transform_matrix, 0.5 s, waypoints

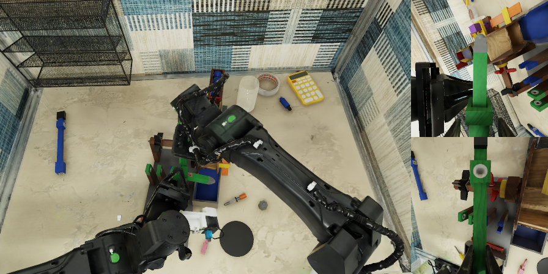R 330 -3 212, 28 39 -87, -8 -90 -43, 14. L 250 16 232, 92 -22 -34, -22 43 -87, 43. Camera 19 -46 827, 49 -2 -87, -5 -100 -1
right matrix: 0.955 -0.085 0.285 0.330 -0.197 -0.898 0.393 -0.003 0.223 -0.431 -0.874 0.212; gripper: 0.014
left matrix: -0.335 -0.222 0.916 0.250 -0.875 0.433 -0.215 0.016 -0.349 -0.874 -0.339 0.232; gripper: 0.043

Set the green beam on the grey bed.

right matrix: 0.955 -0.085 0.285 0.329 -0.194 -0.905 0.378 -0.005 0.226 -0.416 -0.881 0.212; gripper: 0.000
left matrix: -0.225 -0.368 0.902 0.204 -0.957 0.257 -0.134 0.027 -0.183 -0.893 -0.410 0.232
